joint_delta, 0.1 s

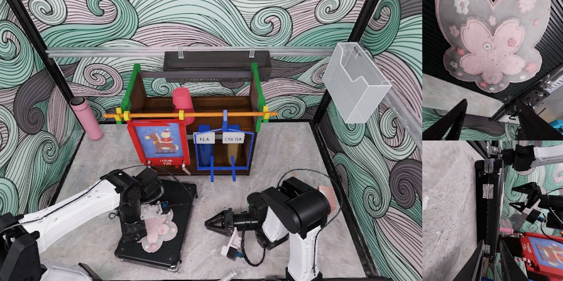R joints 27 112 16 70 -61 -113, 196 -44 66, 1 98 -21, -1 21 98, 27. L joints -36 82 57 -72 -5 33, 173 196 112, -4 15 -99, -94 -35 -1, 80. Camera -127 -54 880, 65 0 -76, -1 -100 -1

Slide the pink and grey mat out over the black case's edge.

R501500501498500498499 L503516453564501504499
